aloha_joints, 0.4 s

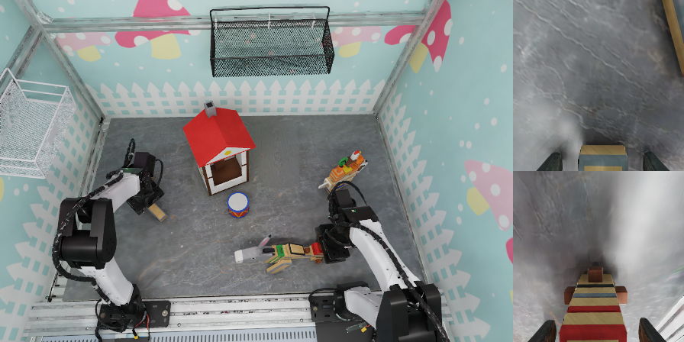R joints 7 67 40 -64 -12 88, 157 -251 64, -3 20 -98, -99 -16 -1, 63. L joints -3 105 64 -39 -11 -48, 352 318 15, 16 18 -97, 72 -69 -1, 59. Camera -105 -27 986, 51 -3 -86, -3 -100 2
[-0.057, 1.835, 1.110, -0.685, -0.189, -0.843, 0.63, 0.114, 1.161, 0.703, -1.110, -0.210, 1.529, 0.67]

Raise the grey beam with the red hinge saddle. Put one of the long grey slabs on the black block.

[-0.057, 1.835, 1.111, -0.686, -0.189, -0.843, 0.21, 0.121, 1.164, 0.702, -1.101, -0.210, 1.547, 0.25]
